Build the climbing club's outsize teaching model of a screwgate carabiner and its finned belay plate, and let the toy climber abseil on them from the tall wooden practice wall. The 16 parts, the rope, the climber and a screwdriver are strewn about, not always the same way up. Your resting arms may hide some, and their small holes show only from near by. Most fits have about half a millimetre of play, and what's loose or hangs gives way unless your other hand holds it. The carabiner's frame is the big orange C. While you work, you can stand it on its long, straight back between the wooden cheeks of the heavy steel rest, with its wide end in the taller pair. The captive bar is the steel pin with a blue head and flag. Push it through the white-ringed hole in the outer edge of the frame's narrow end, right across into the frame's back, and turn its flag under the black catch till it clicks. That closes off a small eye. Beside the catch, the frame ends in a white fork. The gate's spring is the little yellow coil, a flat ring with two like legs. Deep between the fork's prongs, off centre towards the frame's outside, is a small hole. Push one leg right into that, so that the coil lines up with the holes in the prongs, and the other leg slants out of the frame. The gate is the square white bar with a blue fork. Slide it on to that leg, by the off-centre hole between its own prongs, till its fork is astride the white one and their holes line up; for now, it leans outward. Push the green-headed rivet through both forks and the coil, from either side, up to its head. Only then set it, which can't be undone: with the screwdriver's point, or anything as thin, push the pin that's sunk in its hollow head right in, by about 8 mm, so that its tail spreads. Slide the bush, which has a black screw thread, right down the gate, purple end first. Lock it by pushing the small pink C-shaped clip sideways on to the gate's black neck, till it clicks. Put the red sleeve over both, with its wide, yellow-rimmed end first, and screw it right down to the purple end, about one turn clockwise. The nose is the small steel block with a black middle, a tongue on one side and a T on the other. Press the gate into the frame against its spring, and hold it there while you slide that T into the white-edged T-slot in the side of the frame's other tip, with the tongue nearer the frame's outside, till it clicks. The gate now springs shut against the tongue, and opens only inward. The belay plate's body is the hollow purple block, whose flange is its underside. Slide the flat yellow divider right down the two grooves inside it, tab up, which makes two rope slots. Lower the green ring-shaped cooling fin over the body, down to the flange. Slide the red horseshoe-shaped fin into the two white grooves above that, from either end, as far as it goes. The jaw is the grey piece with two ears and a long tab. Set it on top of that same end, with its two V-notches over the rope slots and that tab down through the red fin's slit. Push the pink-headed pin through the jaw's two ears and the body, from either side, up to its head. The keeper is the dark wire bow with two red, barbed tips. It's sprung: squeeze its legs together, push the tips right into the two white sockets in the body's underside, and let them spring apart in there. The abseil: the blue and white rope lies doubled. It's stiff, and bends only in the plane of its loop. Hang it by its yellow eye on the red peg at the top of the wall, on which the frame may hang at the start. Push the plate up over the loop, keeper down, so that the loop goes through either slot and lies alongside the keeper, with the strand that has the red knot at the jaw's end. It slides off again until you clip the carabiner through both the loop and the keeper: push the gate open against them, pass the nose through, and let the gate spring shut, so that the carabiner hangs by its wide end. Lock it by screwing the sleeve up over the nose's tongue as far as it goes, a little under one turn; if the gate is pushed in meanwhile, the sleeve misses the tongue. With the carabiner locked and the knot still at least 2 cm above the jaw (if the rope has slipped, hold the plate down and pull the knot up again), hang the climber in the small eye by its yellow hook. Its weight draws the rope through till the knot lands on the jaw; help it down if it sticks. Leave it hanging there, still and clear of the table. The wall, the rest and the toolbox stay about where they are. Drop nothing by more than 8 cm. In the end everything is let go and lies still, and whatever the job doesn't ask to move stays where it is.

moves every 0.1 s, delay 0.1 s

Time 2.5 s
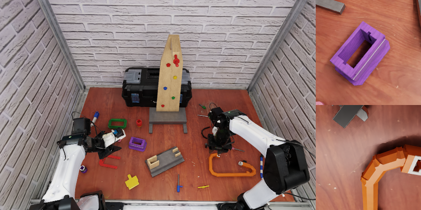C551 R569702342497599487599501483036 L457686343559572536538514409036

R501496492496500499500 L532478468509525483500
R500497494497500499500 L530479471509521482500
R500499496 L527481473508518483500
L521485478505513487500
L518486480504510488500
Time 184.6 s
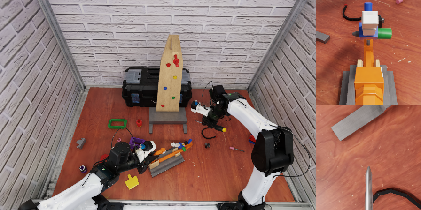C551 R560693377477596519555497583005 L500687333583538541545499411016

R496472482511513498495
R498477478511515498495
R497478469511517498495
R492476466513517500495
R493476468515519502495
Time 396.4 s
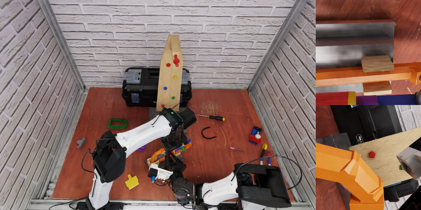C551 R511686334472509596532407518023 L521692343512599506588487545000

R499499498
R499498498
R499498498
R499498498
R499498498
R500498499
hold
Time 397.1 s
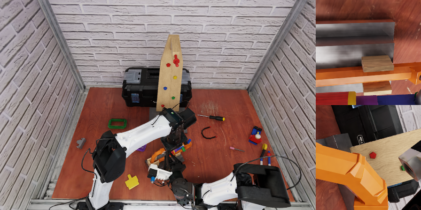C551 R511686334472509596531407518023 L521692343512599506588487545000

hold
hold
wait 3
R498498499
R496498499
R496498500
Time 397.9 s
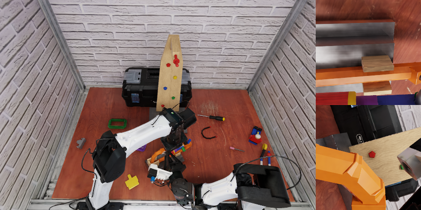C551 R511686334472508596532407518023 L521692343512599506588487545000

R497500502
R497501504
R497501505
R496501506
R495501507
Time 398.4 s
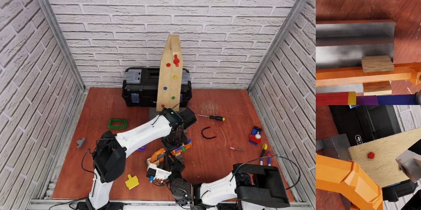C551 R510685334473508596533407517023 L521692343512599506588487545000

R494501508
R494501508
R494500508
R494500508
R495500509
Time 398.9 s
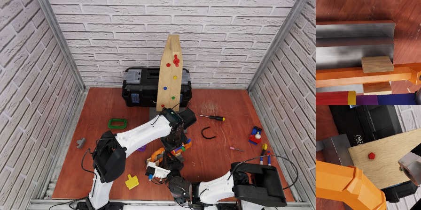C551 R509686336474509596533407517023 L521692344512599506588487545000

R494500510
R495500508
R496500506
R497500504
R497500503
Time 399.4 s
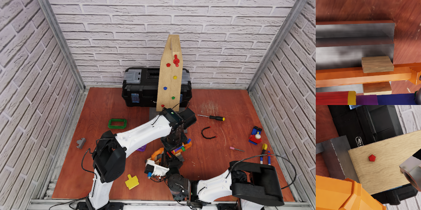C551 R508686337474509596533407517023 L521692344512599506588487545000

R497500503
R498500502
R499500502
R499500502
hold
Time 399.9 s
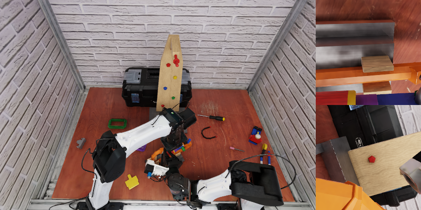C551 R508686338473508596532407517023 L521692344512599506588487545000

R500500500500500500500
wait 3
R499500501
R499500503
R498500504
R497500505
R497500506
R500500500
hold
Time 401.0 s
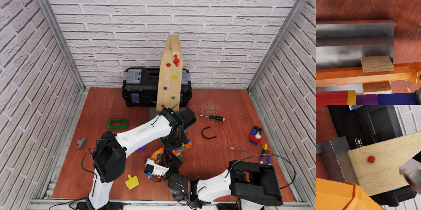C551 R508686338473508596532407517023 L521692344512599506588487545000

R501500500
R501500499
R502500498
R502500497
R503500497
R503500497
R503500497500500500514
R503500497500500500513
R503500497500500500509
R504500498
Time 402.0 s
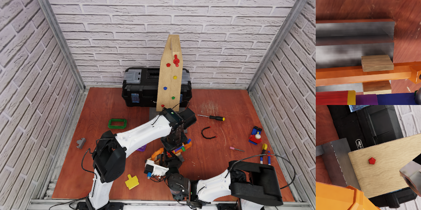C551 R507686338472508596532407517035 L521692343512599506588487545000

R505500499
R504500499
R503499499
R502498499
R502498499
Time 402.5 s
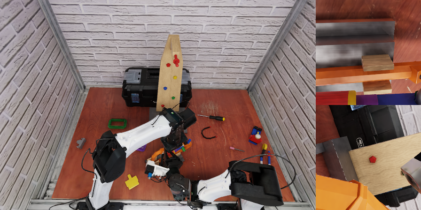C551 R508686338473509596531407517035 L521692343512599506588487545000

hold
hold
hold
hold
hold
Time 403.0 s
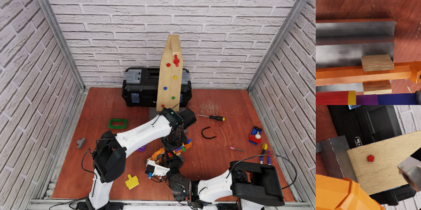C551 R509685337473508596532407517035 L521692343512599506588487545000

hold
R503500489 L503495501
R506499479 L507489501
R508498472 L509482503
R509498475 L509482503
R510500481500503499500 L504488500497499503500
R508502491500503498500 L500490498497499504500
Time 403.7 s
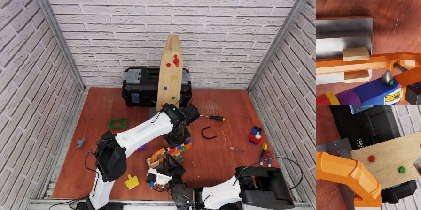C551 R510684328471508595533407518035 L525685345515599508588483544000

R506503497500503498500 L499490496497499504500
R505503501500503498500 L498491496498499503500
R503502501 L498493496498499503500
R502502501 L499494497498499502500
L500494498
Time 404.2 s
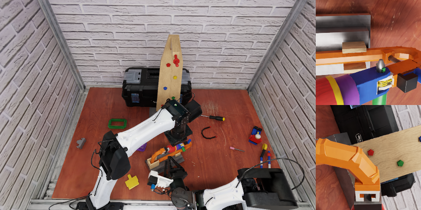C551 R511684326473508596533407517036 L525681345513599507588485545000

L501494499
L500496498
L500499498
L500502497498500502500
L500503498
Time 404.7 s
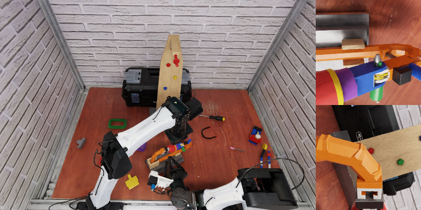C551 R512685326474508596532407517036 L525678345513599507588485545000

L501502499
L502502499
L502502499
hold
hold
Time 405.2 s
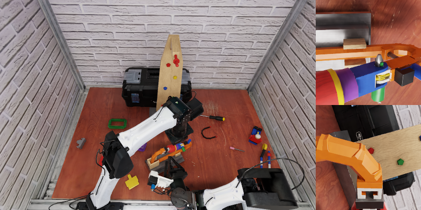C551 R512685326474508596532407517036 L525679345512599506588487545000

hold
hold
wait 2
R496491500497495501494 L487502507499494501540
R492483500494491502494 L474504514498488501540
R489478500492488503488 L465506517497485502540
